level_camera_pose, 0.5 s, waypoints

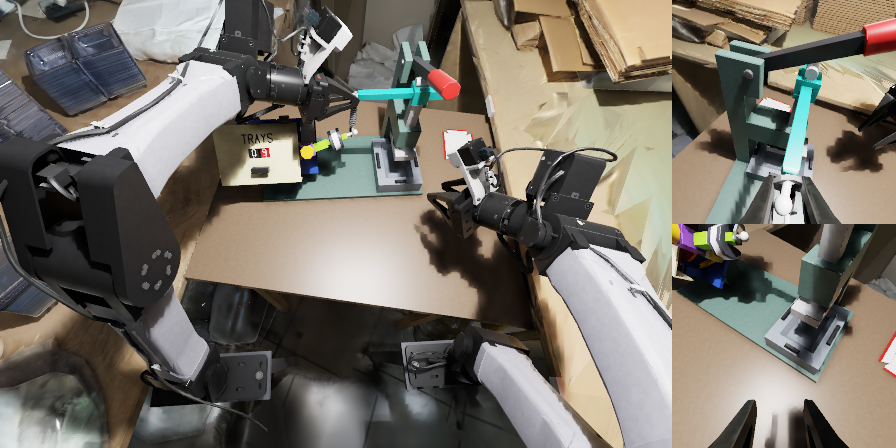R 201 457 270, -50 57 65, 79 0 61, 36. L 30 365 408, 92 35 20, 27 -16 -95, 20. Camera 599, 1 91 41, 100 -1 0
R550614318450557565579500561036 L507591352592535520527484405020

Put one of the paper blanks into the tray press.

R550614318450558565579499562036 L507591351591535520527485405038
